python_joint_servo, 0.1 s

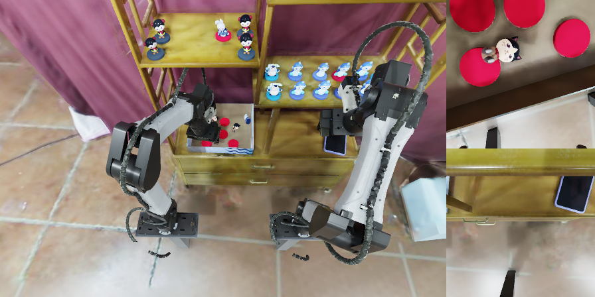R joints -23 64 91 -91 -10 -20, 197 -279 316, 46 0 -89, 0 -100 0, 93. L joints -20 91 66 -54 8 -5, 293 97 109, 14 -20 -97, -29 -95 15, 69. Camera -196 17 839, 52 3 -85, 2 -100 -2
right.servo_j([-0.396, 1.119, 1.585, -1.587, -0.183, -0.354])
right.gripper.move(0.093)
left.servo_j([-0.348, 1.588, 1.155, -0.936, 0.140, -0.085])
left.gripper.move(0.069)

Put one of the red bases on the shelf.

left.servo_j([-0.388, 1.774, 1.330, -0.960, 0.146, -0.195])
left.gripper.move(0.068)
